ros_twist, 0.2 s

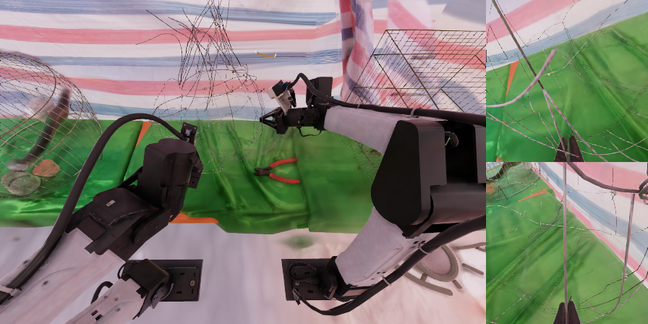R 477 -68 150, 37 83 -42, 87 -47 -16, 0. L 297 169 180, 82 16 -55, -7 -92 -38, 1. Camera 64 10 549, 51 -1 -86, -1 -100 1

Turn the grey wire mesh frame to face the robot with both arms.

right_twist: {linear: {x: 0.002, y: -0.001, z: -0.006}, angular: {x: 0.00, y: 0.00, z: 0.00}}
right_gripper: {position: 0.000}
left_twist: {linear: {x: 0.000, y: -0.002, z: -0.004}, angular: {x: 0.00, y: 0.01, z: 0.00}}
left_gripper: {position: 0.000}
